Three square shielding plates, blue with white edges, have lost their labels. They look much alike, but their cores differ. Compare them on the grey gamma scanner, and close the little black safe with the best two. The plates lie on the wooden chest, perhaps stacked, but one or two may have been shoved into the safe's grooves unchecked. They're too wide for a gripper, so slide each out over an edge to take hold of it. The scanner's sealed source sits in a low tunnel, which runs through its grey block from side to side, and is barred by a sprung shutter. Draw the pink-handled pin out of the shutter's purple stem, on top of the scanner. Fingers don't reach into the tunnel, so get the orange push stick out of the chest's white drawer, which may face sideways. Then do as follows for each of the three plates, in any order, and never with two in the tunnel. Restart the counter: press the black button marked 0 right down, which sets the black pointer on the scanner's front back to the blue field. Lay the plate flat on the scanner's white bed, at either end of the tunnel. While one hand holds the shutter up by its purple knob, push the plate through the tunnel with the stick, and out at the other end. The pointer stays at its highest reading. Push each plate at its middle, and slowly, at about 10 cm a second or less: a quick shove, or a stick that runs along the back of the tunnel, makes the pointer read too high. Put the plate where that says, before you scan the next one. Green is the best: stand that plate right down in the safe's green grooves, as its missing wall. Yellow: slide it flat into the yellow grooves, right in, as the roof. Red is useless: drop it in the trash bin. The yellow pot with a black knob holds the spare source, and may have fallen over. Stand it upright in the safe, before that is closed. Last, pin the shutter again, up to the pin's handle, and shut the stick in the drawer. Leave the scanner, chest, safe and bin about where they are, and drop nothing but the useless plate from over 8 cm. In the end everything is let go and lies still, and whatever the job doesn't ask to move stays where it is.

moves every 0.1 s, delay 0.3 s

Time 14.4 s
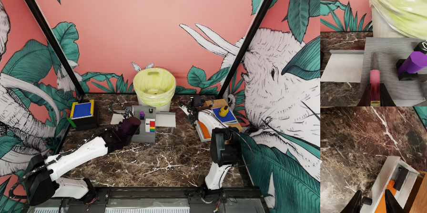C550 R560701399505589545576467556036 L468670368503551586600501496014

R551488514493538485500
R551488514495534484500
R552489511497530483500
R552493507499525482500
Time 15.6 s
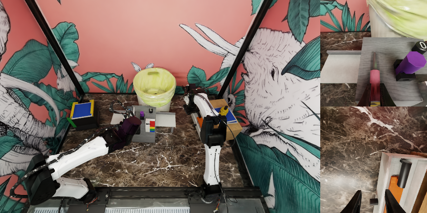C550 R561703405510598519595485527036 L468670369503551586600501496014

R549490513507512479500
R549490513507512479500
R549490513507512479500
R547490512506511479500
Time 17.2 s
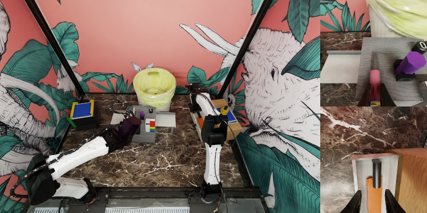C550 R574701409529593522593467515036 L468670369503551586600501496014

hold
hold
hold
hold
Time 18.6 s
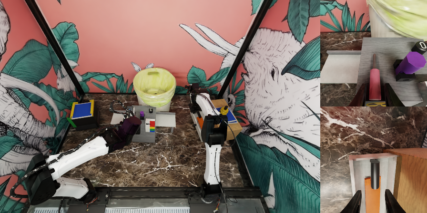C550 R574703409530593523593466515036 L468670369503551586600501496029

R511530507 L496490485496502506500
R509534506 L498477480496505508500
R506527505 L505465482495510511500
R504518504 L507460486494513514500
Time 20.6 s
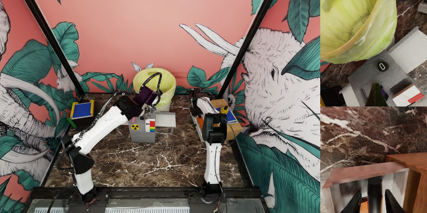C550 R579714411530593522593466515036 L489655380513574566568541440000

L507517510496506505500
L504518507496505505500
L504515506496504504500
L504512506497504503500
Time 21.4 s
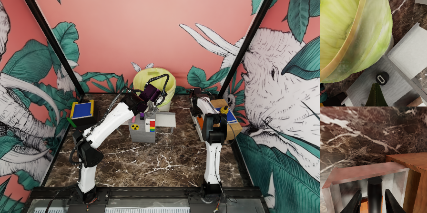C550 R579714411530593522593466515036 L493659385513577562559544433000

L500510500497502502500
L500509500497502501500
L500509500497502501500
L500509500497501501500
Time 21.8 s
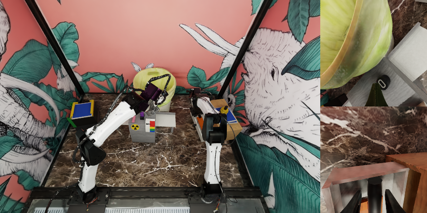C550 R579714411530593522593466515036 L493659386513577562558545432000

L500508500
L500508500
L500505500
hold
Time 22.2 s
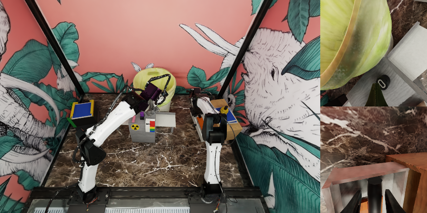C550 R579714411530593522593466515036 L493660386513578561557544431000

hold
hold
hold
R500499500500500500464 L502500503502500499500
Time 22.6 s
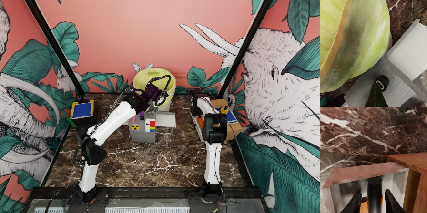C550 R579714411530593522593466515036 L493662386513579560557543430000

R500499500500500500464 L505501505503500497500
R499499499499500500483 L505510506503500497500
R499500498499500501483 L504515505503500497500
R499498494497500501483 L502517504504500497500
R500496491495500500490 L501513503505500496500
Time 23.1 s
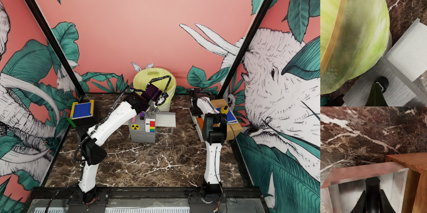C550 R579714411530593522593466516019 L494667387512580559556543429000

R500482492496501500490 L498522500502500498500
R500467495498503500490 L496533498499500501500
R500460497502507500490 L495533497496500503500
R500460494504512500490 L495532496494500505500
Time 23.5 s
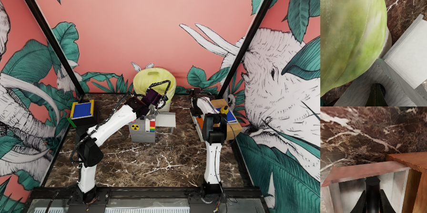C550 R579713409530593519593466517019 L494669387515577563558544432000

R498471480502518500490 L493534494492500507500
R496473471502522500490 L491535492491500508500
R496473464503526499490 L489531490490500509500
R493476459503527498490 L486528487488500511500
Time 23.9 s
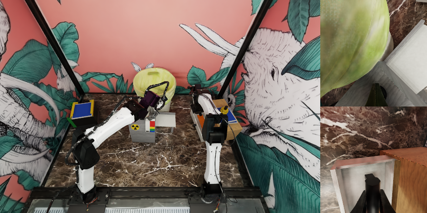C550 R579705408531594517594468506019 L494669388517574566559545434000

R491481459502527498490 L488512489489500510500
R492485461502527498490 L489497490490500509500
R495487469502522498490 L490493491492500507500
R497486469502522497490 L492482492494500505500
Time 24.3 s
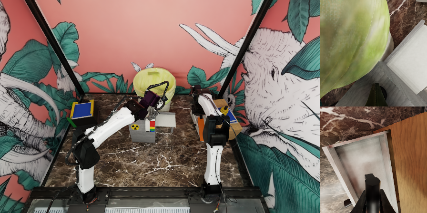C550 R577701397534594509593468484019 L494669388515576563558545432000

R496485468502522497490 L494475494496500503500
R496484470502520497490 L498473498
R495485466502522497490 L497482497
R494485463502524497490 L495496495
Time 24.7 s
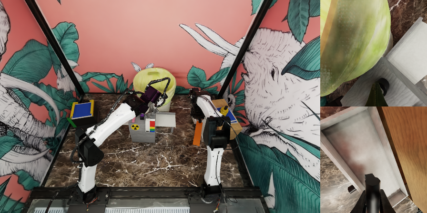C550 R576701389535594503589468467019 L493663387513578561557544431000

R494487459501527497490 L495506494497500503500
R493487458501528498490 L497506496
R492490459501529498490 L499504498
R491492459501529499490 L499502499
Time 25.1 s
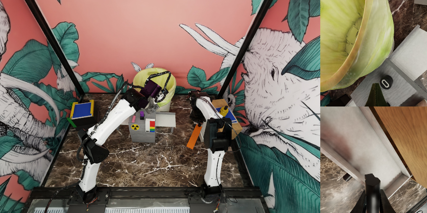C550 R574699380536593496579467448019 L493657387513578561557544431000

R490494460500529499490
R490496461500529499490
R491498462500529499490
R491499463500529499490
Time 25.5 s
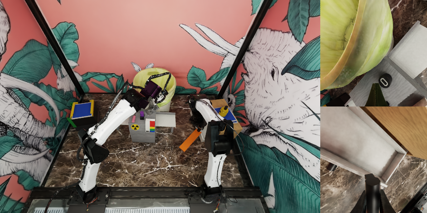C550 R572699370534593487562467429019 L493658387512579560556544430000

R491500464500529499490
R490501465500529499490
R490503466499529500490
R490503467499529500490
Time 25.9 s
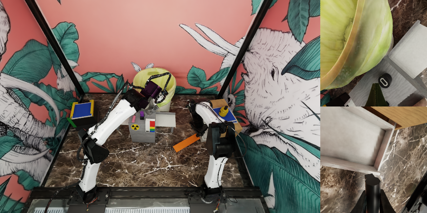C550 R570702360529593479541468414019 L493659387512579559556544430000

R490504469500529500490
R491504469500530499490
R492504470501530499490
R492504471500529499490
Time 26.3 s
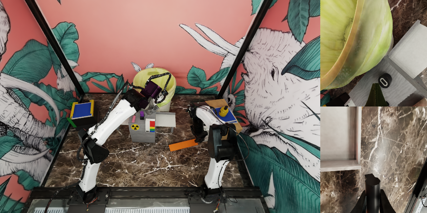C550 R567705351522593470517466407019 L493659387512579559556544430000

R494505472500527499490
R495506474500526499490
R496511477500521499490
R497515481500517499490
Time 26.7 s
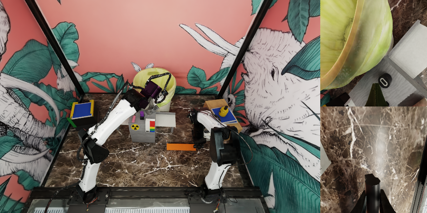C550 R565708342513593466492467406019 L493659387512579559556544430000

R498510488500511499490
R499510493500507499490
R499510497500505499490
R500511494499503499490
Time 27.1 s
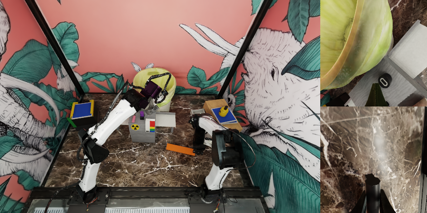C550 R564714336507593464475467409019 L493659387512579559556544430000

R501511493497503499490
R501508493496502499490
R501508493496502499490
R501508491495501499490
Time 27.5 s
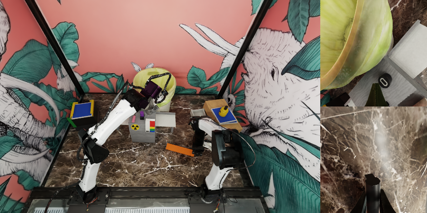C550 R563717337506594466474469409019 L493659387512579559556544430000

R501509489494501499490
R501510489494501498490
R501507489495501498490
R502504490495501498490
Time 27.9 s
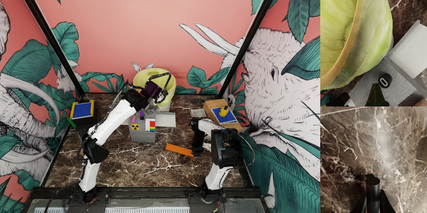C550 R563719337506594467473469409019 L493659387512579560556544430000

R502501491495501499490
R501500491495501499490
R501500491495501499490
R501500490495501498490
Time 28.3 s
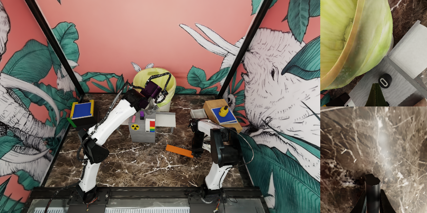C550 R563721337506594466473469409019 L493659387512579560556544430000

R501500490495501498490
R501499491495501499490
R501498493496500499490
R501498495
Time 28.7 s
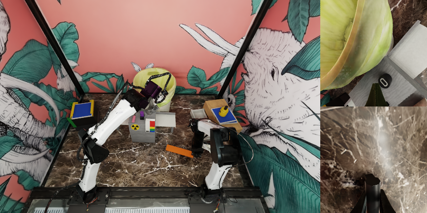C550 R563722336506593465472468410019 L493659387512579560556544430000

R501498498
hold
hold
hold
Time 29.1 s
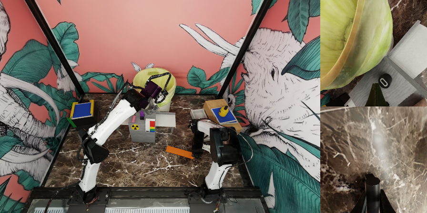C550 R564721335506592462472465411019 L493659387512579560556544430000

hold
hold
R500500501501500500519 L490496489501502502500
R500500501501500500519 L481492479501504504500
R500500501501500500516 L468486481502505508500
